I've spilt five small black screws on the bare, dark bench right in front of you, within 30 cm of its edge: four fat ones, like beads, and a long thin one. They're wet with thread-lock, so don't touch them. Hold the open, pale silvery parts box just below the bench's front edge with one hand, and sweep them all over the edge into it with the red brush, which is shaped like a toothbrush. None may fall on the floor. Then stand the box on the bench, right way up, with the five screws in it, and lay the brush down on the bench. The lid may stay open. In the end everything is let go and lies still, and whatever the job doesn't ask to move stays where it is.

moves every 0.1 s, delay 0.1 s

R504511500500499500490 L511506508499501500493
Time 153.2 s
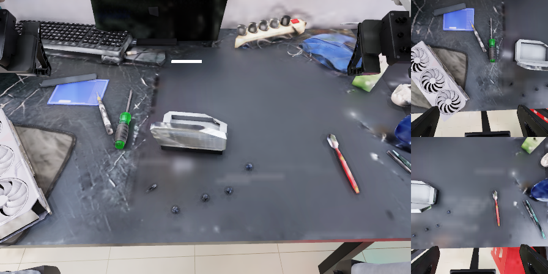C550 R567568335494588547600503507092 L439569329502588548600495504092

R508522501500498500490 L522513516498501500493
R510530500501497500495 L529519522497501500500
R506519499501497500500 L520515515497498500500
R505517498502496500490 L519514515498497500493
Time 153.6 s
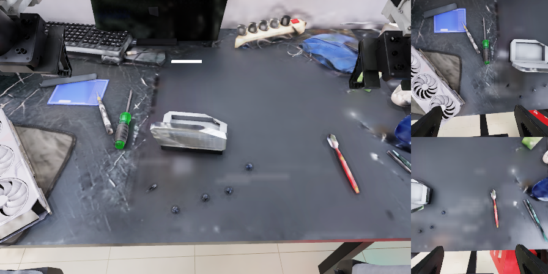C550 R570577335495589545600502507083 L447574334505589545600495499086

R507520500504496500490 L522513519499497501493
R509527499502496500500 L529517523498499501500
R504519499501496501500 L519515516497498500500
R504518500502496501490 L519514515497497500493
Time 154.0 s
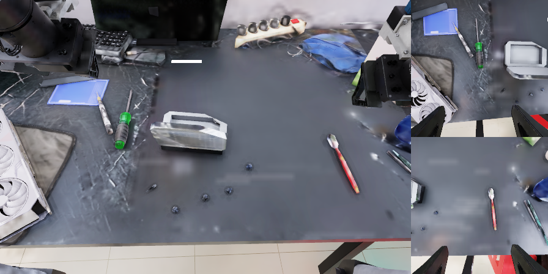C550 R573585335494589546600502509073 L455578340504590543600496498079

R506521501503496500490 L522513518499498501493
R508528500502496500495 L530516523499499501500
R504519499502496501500 L520511517
R504518499502496501490 L520510518499498500493
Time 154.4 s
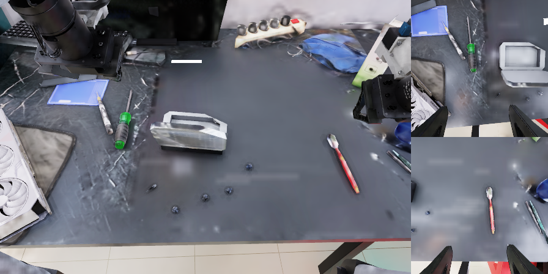C550 R576594336494588547599501511063 L463585346504592539600497497073

R506520501503495500490 L524508521500498500493
R508527500502495500500 L532511527500500500500
R504519499502496501500 L523504521
R504520500502496501490 L522502522503498499493
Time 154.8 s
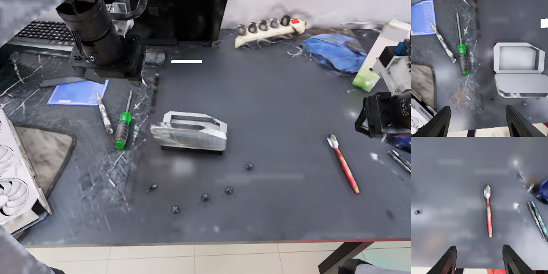C550 R579601336493588548599500513054 L470591350503594534600498496066

R507523502502496501490 L525500525504499499493
R508530501501496501500 L533505529503500499500
R504523500500496501500 L524504521
R503526502500496502495 L519508520
